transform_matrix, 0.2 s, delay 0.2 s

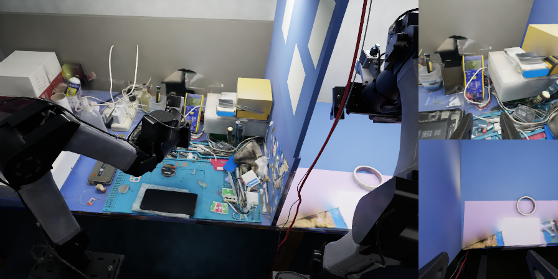R 276 -333 316, 49 1 -87, -1 -100 -1, 92. L 395 85 159, 95 -22 -25, -22 -98 2, 33. Camera -245 -62 709, 72 8 -69, 11 -99 0
right matrix: 0.872 -0.006 0.490 0.276 -0.011 -1.000 0.007 -0.333 0.490 -0.012 -0.872 0.316; gripper: 0.092
left matrix: 0.244 -0.217 0.945 0.395 -0.036 -0.976 -0.215 0.085 0.969 0.019 -0.246 0.159; gripper: 0.033

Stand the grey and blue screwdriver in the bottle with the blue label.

left matrix: 0.236 -0.130 0.963 0.349 -0.001 -0.991 -0.133 -0.024 0.972 0.031 -0.234 0.152; gripper: 0.034
